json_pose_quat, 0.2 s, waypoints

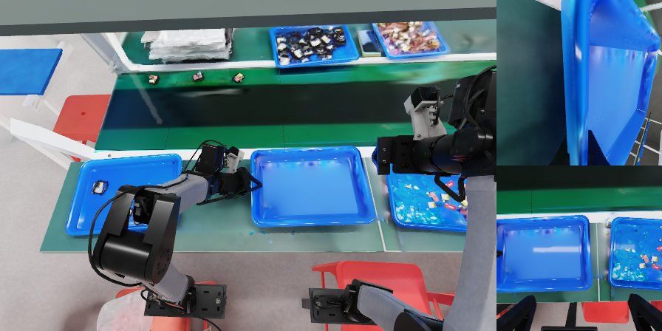R 272 -258 302, 47 1 -88, 1 -100 0, 92. L 315 33 37, 20 -76 -62, 4 -63 78, 12. Camera 6 18 772, 46 5 -89, 3 -100 -4
{"right": {"position": [0.272, -0.258, 0.302], "rotation": [0.002, -0.970, -0.005, -0.241], "gripper": 0.092}, "left": {"position": [0.315, 0.033, 0.037], "rotation": [0.426, 0.899, 0.062, 0.083], "gripper": 0.012}}

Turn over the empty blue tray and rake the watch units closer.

{"left": {"position": [0.319, 0.031, 0.052], "rotation": [0.431, 0.896, 0.055, 0.090], "gripper": 0.000}}
